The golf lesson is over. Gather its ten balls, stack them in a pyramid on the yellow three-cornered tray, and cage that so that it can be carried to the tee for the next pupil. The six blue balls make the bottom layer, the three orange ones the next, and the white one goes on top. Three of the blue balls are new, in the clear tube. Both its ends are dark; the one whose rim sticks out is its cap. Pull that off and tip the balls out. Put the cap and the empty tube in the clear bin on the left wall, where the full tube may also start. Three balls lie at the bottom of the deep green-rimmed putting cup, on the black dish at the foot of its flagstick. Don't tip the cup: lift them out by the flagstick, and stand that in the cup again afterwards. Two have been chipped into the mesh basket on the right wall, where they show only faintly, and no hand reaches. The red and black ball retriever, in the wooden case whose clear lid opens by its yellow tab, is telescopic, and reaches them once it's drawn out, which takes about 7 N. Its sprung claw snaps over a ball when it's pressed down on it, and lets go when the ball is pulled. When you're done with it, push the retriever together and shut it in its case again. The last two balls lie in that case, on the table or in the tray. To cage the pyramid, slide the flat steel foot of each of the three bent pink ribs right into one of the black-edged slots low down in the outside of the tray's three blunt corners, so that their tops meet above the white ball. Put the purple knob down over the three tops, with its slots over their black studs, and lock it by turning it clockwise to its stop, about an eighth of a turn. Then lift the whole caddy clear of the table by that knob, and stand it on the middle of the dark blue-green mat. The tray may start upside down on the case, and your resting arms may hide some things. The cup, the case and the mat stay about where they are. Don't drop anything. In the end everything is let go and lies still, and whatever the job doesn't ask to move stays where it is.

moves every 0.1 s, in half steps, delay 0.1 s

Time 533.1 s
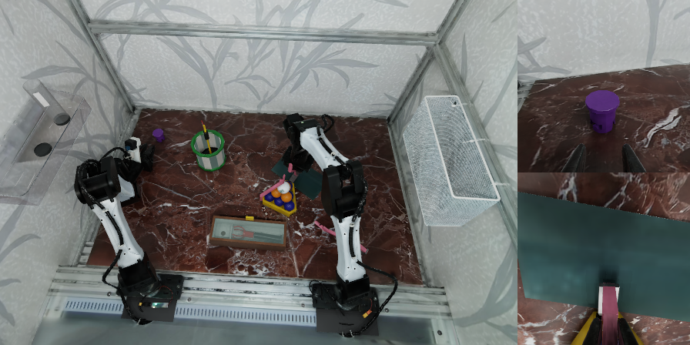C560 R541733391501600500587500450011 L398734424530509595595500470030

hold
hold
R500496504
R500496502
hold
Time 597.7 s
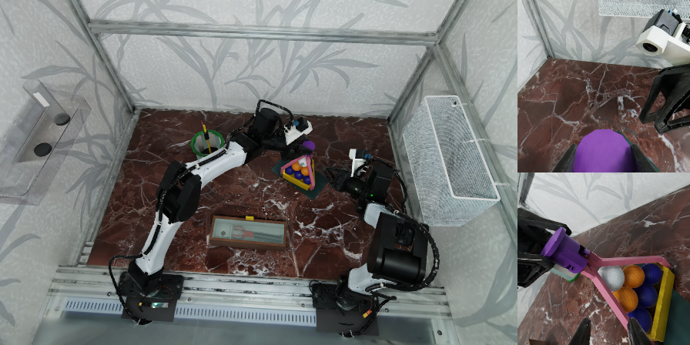C560 R563709380437526573566568532027 L550697394593535511511500401042

L496538494493502509490
L496538496491500509490
L494536496491498509490
L494536498491498509490
L494534500493496509490
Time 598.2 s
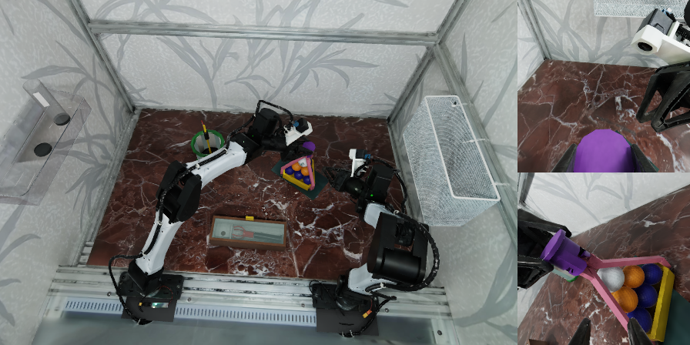C560 R563709380437526573566568532027 L550697393593534509509501400042

L494534500493496509490
L494534500493496509490
L494532500492496507490
L494532500492496507490
L494530500492498507490
L494530498492498507490
L494528498492498507490
L496528498492498507490
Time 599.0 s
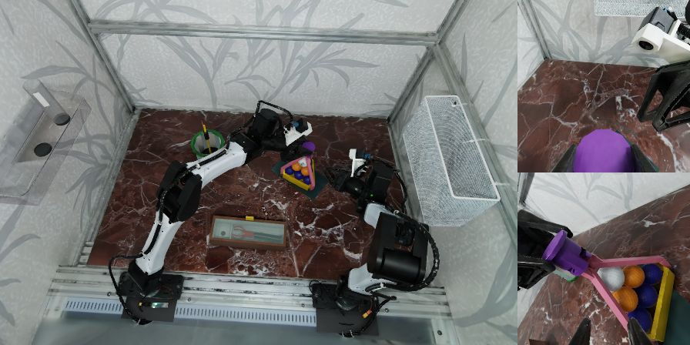C560 R563709380437526573566568532027 L550697393594534510510501400042

L496526496493498509490
L496526496493498509490
L496524496492498507490
L498524494492498507490
L498522494494500506490
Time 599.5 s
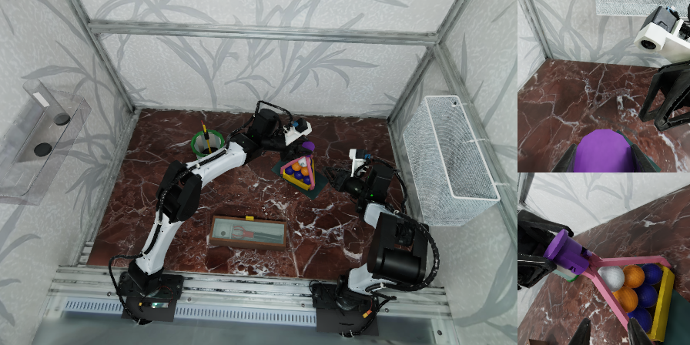C560 R563709380437526573566568532027 L549697394593534510511501401042

L498520494494500506490
L496520496494500506490
L496520496494500506490
L498520494494500506490
L498518494494500504490
L496518496494500504490
L496518496494500506490
L496518494494500506490
L498518494494500504490
L496518496494500504490
L496518496494500504540
L496518496494500506540
L498516496496500504534
L509462507511502489500
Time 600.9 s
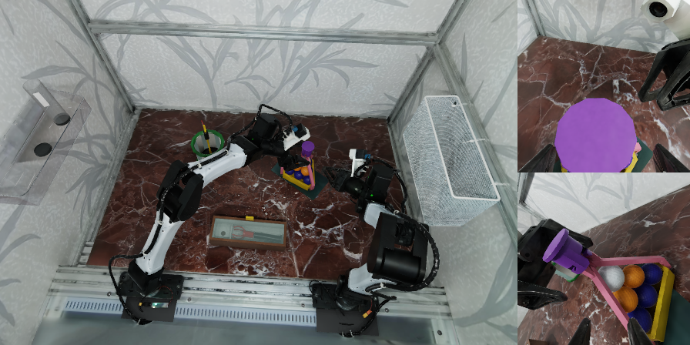C560 R563709380437526573566568532027 L546712391588547506513489401080

L517414515523502478500
L519406517524502476500
L519406515524502476500
L501400512523502478500
L480400507519502481500
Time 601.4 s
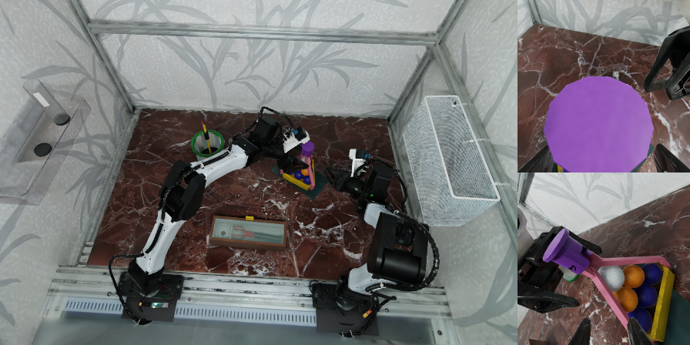C560 R563709380437526573566568532027 L547708392589544508513493401080

L466406500515504485500
L454424499511502489500
L446448502508502493500
L446466500506502496500
L464482497
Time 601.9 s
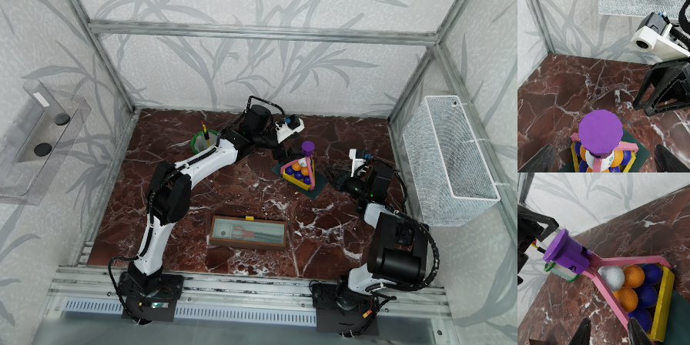C560 R563709380437526573566568532027 L540692393592537511512499401080

L480494495
L492500495
L494506496
L494506496
L494504496
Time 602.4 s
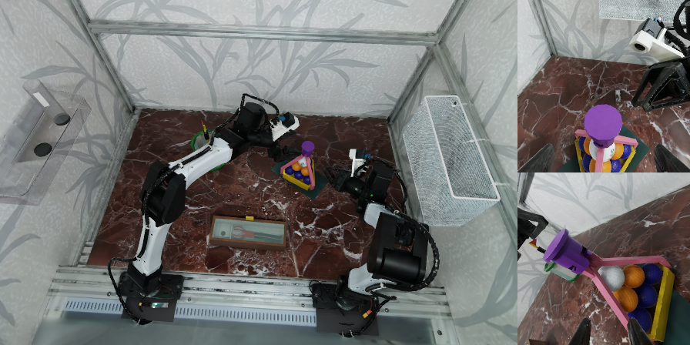C560 R563709380437526573566568532027 L538691392593536510511499401080

L494502498
L496494502
L496490504
L498490504
L498494502
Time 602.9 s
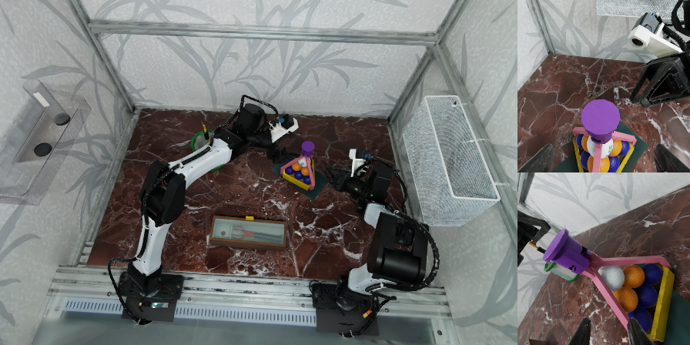C560 R563709380437526573566568532027 L538691392593536510511500401080

hold
hold
hold
hold
L500504500
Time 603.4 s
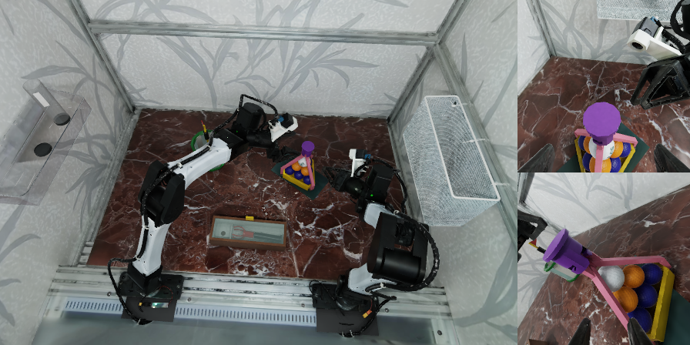C560 R563709380437526573566568532027 L538691392593535510511500401080

hold
hold
hold
hold
hold
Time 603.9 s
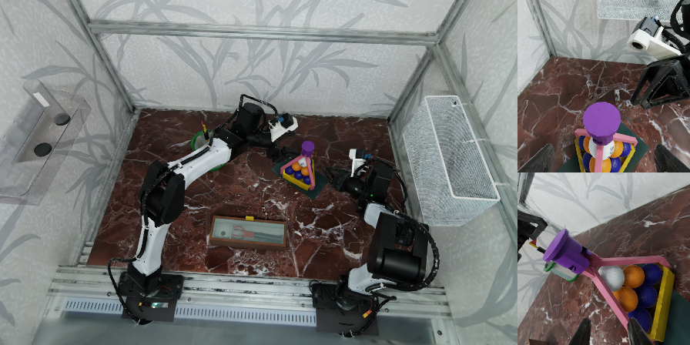C560 R563709380437526573566568532027 L538691392593535510511500401080

hold
hold
hold
hold
hold
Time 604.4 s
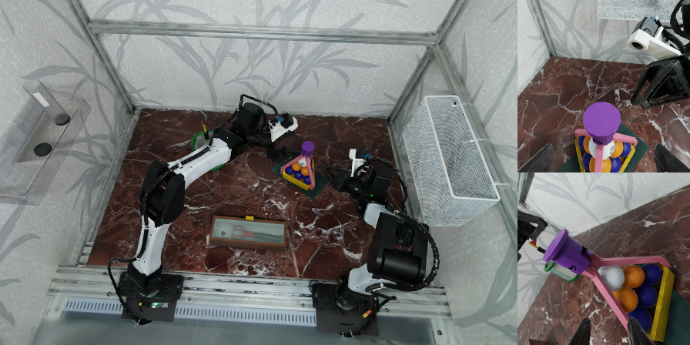C560 R563709380437526573566568532027 L538691392593535510511500401080

done
